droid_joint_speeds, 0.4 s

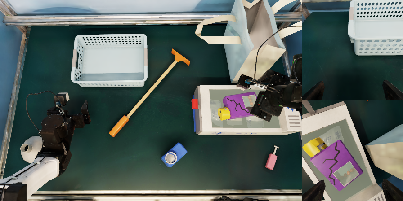R joints -9 94 88 -66 -13 -75, 367 -331 193, 34 16 -93, 88 -40 25, 92. L joints -1 91 21 42 -4 -1, 376 304 61, 87 4 -48, 3 -100 -2, 92. Camera 150 -1 853, 29 1 -96, 0 -100 -1

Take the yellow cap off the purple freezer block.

[0.13, 0.32, 0.35, -0.35, 0.25, -0.47, 0.01, 0.00, 0.00, 0.00, 0.00, 0.00, 0.00, 0.00]
